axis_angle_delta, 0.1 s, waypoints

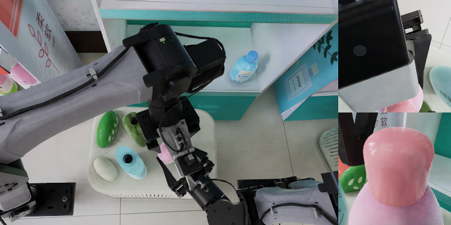R 98 -30 118, 77 62 -14, 63 -78 4, 60. L 107 -26 188, -37 -15 -92, -36 93 -1, 54. Camera 5 9 703, 31 -6 -95, -2 -100 5

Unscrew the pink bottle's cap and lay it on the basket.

right position: 0.0 0.1 -0.1; rotation: -0.99 0.16 0.02 0.5; gripper: 2.0
left position: -0.6 0.0 0.4; rotation: -0.78 0.62 -0.08 0.6; gripper: 4.9
